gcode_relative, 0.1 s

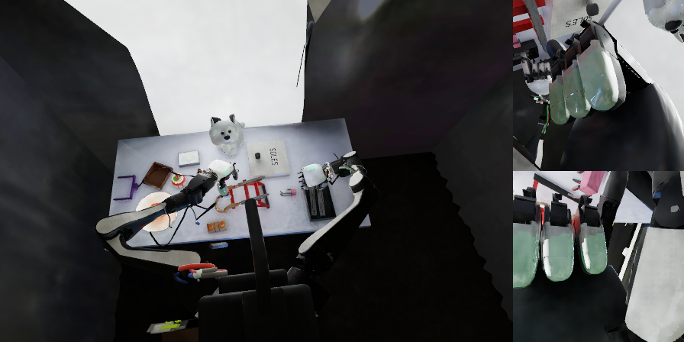R 385 -299 36, -41 0 -91, -4 -100 1, 27, tips 29 93 69, 35 43 75, 15 70 -3, 30 67 -19, 44 66 -31. L 366 69 164, -15 -34 -93, 92 -39 0, 69, tips 4 -123 87, 4 -29 91, 16 -80 19, 36 -79 13, 54 -79 7. Camera -182 -5 1281, 48 -3 -88, -9 -100 -1

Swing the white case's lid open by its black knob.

T1 G91 G1 X5.6 Y4.2 Z11.2 A0.4 B0.0 C-1.9 S34.2
T2 G91 G1 X0.0 Y0.0 Z0.0 A0.0 B0.0 C0.0 S74.7
